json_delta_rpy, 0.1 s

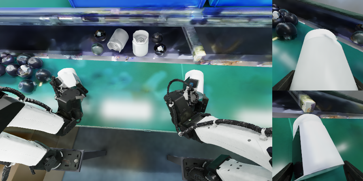R 302 -264 70, 77 -49 -40, -39 -87 31, 85. L 319 319 57, 82 49 -30, 55 -82 15, 81. Camera 62 -37 601, 42 5 -91, 6 -100 -3

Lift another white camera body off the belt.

{"right": {"position": {"x": -0.1, "y": -0.3, "z": 0.6}, "rotation": {"roll": -0.1, "pitch": -0.1, "yaw": -0.3}, "grip": 1.00}, "left": {"position": {"x": 0.3, "y": -0.3, "z": 1.0}, "rotation": {"roll": -0.2, "pitch": -0.1, "yaw": 0.0}, "grip": 1.00}}
